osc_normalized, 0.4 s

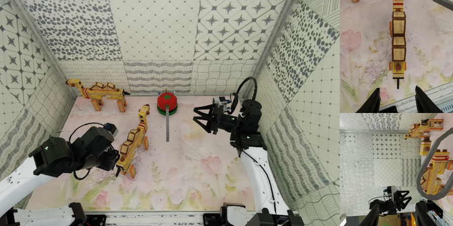R 304 -169 354, 38 92 -6, -1 -7 -100, 50. L 186 148 263, 48 -18 -86, -32 -95 2, 49. Camera -107 -68 869, 63 0 -77, -1 -100 0

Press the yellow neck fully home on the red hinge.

[0.000, 0.000, 0.000, 0.000, 0.000, 0.000, -0.09, 0.001, 0.002, 0.001, -0.004, -0.004, -0.001, -0.08]
